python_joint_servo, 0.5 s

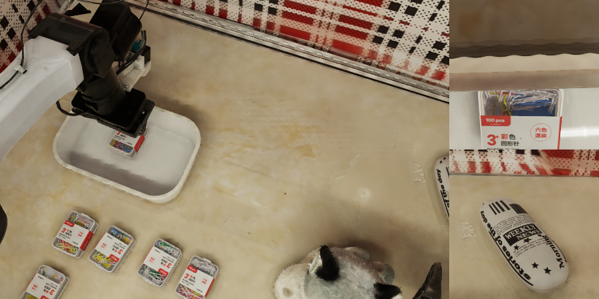R joints 3 90 15 63 4 -2, 378 -303 110, 98 -4 -22, -3 -100 5, 90. L joints -2 128 113 -71 -1 1, 451 295 81, 7 0 -100, -5 -100 0, 67. Camera 169 -13 787, 38 16 -91, 36 -93 -1
right.servo_j([0.044, 1.568, 0.266, 1.093, 0.074, -0.026])
right.gripper.move(0.090)
left.servo_j([-0.031, 2.231, 1.972, -1.237, -0.011, 0.022])
left.gripper.move(0.067)

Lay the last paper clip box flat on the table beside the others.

left.servo_j([-0.029, 2.234, 1.741, -0.957, -0.023, 0.045])
left.gripper.move(0.066)
